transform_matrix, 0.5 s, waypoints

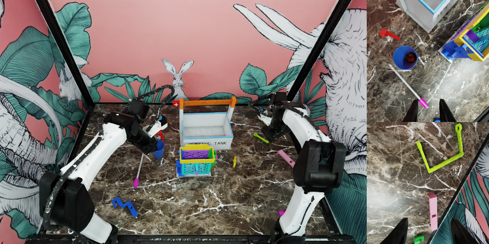R 416 -372 142, 22 -26 -94, 40 -85 33, 56. L 314 160 200, 25 -30 -92, -71 -71 4, 26. Camera -136 48 887, 64 -1 -76, 0 -100 1
right matrix: 0.889 0.404 0.217 0.416 0.452 -0.852 -0.264 -0.372 0.079 0.333 -0.940 0.142; gripper: 0.056
left matrix: 0.664 -0.706 0.246 0.314 -0.642 -0.707 -0.296 0.160 0.383 0.039 -0.923 0.200; gripper: 0.026

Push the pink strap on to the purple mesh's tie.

right matrix: 0.867 0.498 0.023 0.381 0.499 -0.865 -0.048 -0.444 -0.004 0.053 -0.999 0.098
left matrix: 0.664 -0.706 0.246 0.314 -0.642 -0.707 -0.296 0.160 0.383 0.038 -0.923 0.200
